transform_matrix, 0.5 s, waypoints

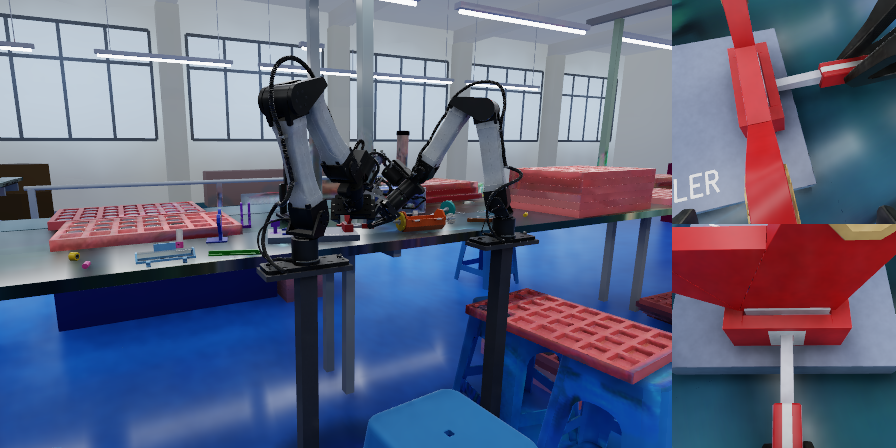R 277 -22 37, 21 71 -67, 96 -28 -1, 11. L 211 74 70, 66 -37 -65, -48 -88 1, 79. Camera -882 649 288, 89 -42 -18, -43 -90 0
right matrix: 0.192 0.960 0.205 0.277 0.641 -0.281 0.714 -0.022 0.743 -0.006 -0.669 0.037; gripper: 0.011
left matrix: 0.575 -0.482 0.661 0.211 -0.311 -0.876 -0.368 0.074 0.757 0.006 -0.654 0.070; gripper: 0.079

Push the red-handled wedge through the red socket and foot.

right matrix: 0.181 0.962 0.202 0.285 0.618 -0.271 0.738 -0.001 0.765 -0.009 -0.644 0.040; gripper: 0.000
left gripper: 0.080
